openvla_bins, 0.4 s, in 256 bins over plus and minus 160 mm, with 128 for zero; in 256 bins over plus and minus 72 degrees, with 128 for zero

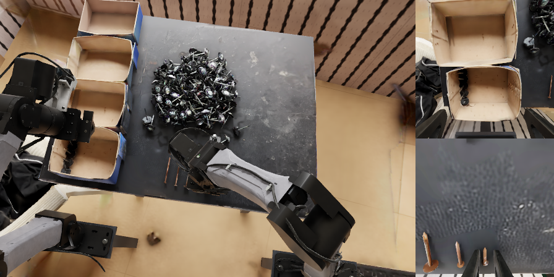R 4 127 896, 1 32 95, 99 13 -6, 17. L -315 -30 765, 3 5 100, 99 13 -4, 92. Camera 903, 0 -32 -95

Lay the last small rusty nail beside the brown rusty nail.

128 123 113 128 128 128 48 128 128 128 128 128 128 255
